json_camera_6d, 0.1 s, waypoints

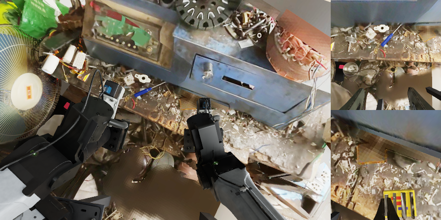R 99 53 697, 0 -32 95, 100 -2 0, 5. L -125 22 588, 22 -29 93, 92 36 -11, 63. Camera 708, 0 -29 -96
{"right": {"position": [0.099, 0.053, 0.697], "rotation": [-0.016, -0.947, -0.321, 1.000, -0.017, 0.000], "gripper": 0.005}, "left": {"position": [-0.125, 0.022, 0.588], "rotation": [0.308, -0.886, -0.346, 0.924, 0.365, -0.111], "gripper": 0.063}}

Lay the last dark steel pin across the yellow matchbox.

{"right": {"position": [0.100, 0.054, 0.698], "rotation": [-0.017, -0.947, -0.321, 1.000, -0.018, -0.001], "gripper": 0.009}, "left": {"position": [-0.124, 0.021, 0.589], "rotation": [0.302, -0.887, -0.349, 0.927, 0.358, -0.108], "gripper": 0.064}}
